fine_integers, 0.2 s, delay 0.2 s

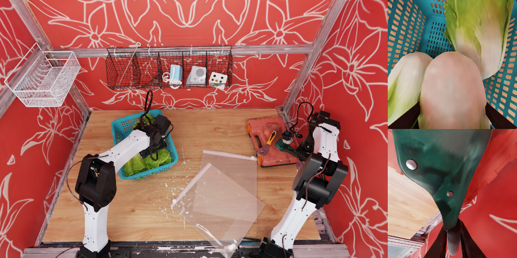R 366 -523 104, 3 -12 -99, 67 -73 11, 22. L 432 158 89, 36 26 -90, 54 -84 -3, 73. Camera -92 -48 913, 61 0 -79, -1 -100 -1
36596,-52295,10407,28161,10905,-234,2244,43194,15836,8906,-28006,-8143,-6401,7344

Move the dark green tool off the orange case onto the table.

35705,-49378,13560,28975,7422,-138,0,41777,16172,16873,-27976,-7849,-7237,3240
